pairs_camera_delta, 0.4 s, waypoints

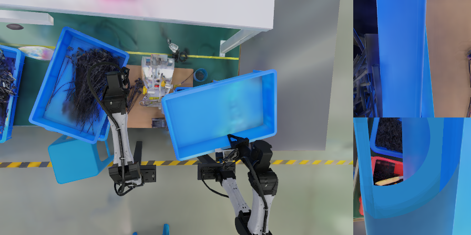R 236 89 904, -35 -53 77, -16 -78 -61, 10. L -284 -131 934, -33 -34 88, 84 31 44, 11. Camera 1099, 15 9 -98

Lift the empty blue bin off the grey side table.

R: position x=+2 y=+0 z=+1 rotation rx=-0.2 ry=+0.1 rz=+0.3 grip=-10 | L: position x=-4 y=+11 z=+15 rotation rx=-1.0 ry=+0.4 rz=-0.6 grip=-11
